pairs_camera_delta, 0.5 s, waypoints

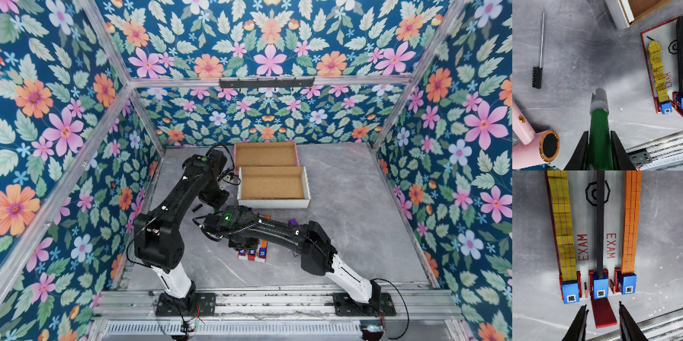R -25 274 839, 23 50 83, 97 -3 -25, 31. L -153 132 857, 2 61 79, 87 39 -32, 20. Camera 910, -2 -61 -79

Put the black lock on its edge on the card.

R: position x=+34 y=-20 z=-25 rotation rx=+0.0 ry=-13.9 rz=-11.0 grip=-13 | L: position x=+0 y=+0 z=+0 rotation rx=+0.0 ry=-0.1 rz=+0.0 grip=-20
